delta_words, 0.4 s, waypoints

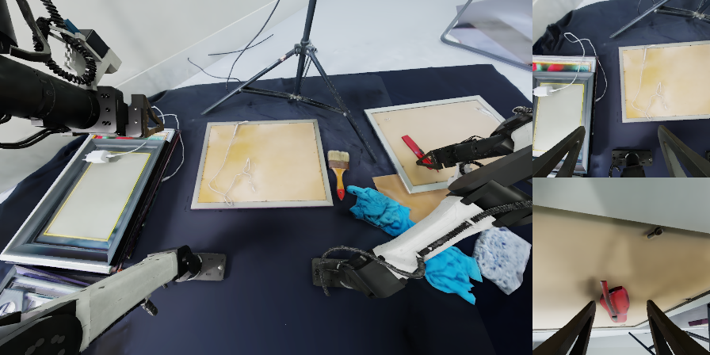R 595 519 298, -13 95 29, -95 -4 -30, 65. L -269 234 223, 1 88 48, 100 1 -4, 94. Camera 543, -2 91 41, 100 2 0

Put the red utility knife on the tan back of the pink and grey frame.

R right 6 down 7 tipaway 1 tipright 2 close 1
